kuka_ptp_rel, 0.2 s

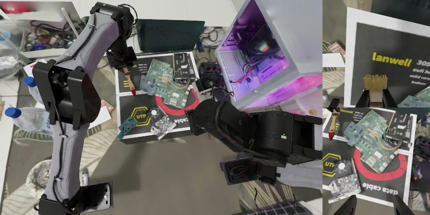R joints 59 71 51 -40 29 38, 219 -95 143, 63 12 -77, 21 -98 2, 55. L joints -22 150 144 -82 1 -35, 469 123 34, 1 -1 -100, 22 -98 1, 18. Camera 91 65 565, 33 -12 -94, -15 -99 7

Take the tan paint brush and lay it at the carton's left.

R: GRIP(56.0)
L: PTP_REL {A1 -0.01, A2 0.13, A3 0.21, A4 -0.19, A5 0.06, A6 0.00}
L: GRIP(10.6)
